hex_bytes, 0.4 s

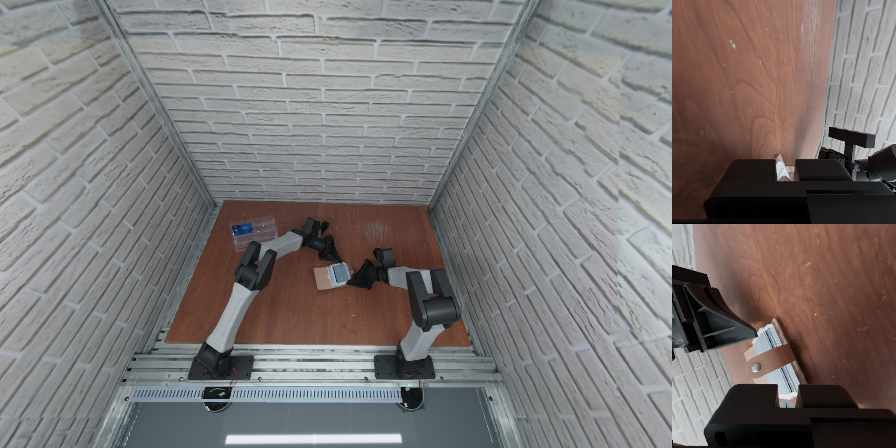R 73 897 411, -69 66 30, 56 74 -36, 0. L 37 904 514, 88 47 -10, 47 -88 -5, 0. Camera 935, 2 78 62, 100 -2 0

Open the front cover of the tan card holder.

8698897E57DA82A88EFFF7FD80080280080580CFFF
